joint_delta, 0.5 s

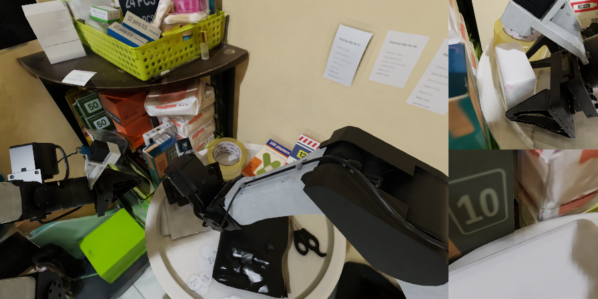R joints 61 129 75 16 28 19, 336 141 29, 74 39 -54, 47 -88 0, 94. L joints 19 74 19 3 64 48, 264 240 94, 55 -76 -35, -81 -59 1, 0. Camera -28 12 534, 68 7 -73, 9 -100 -1

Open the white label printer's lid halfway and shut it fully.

R496499515472491495494 L500500501496503501500
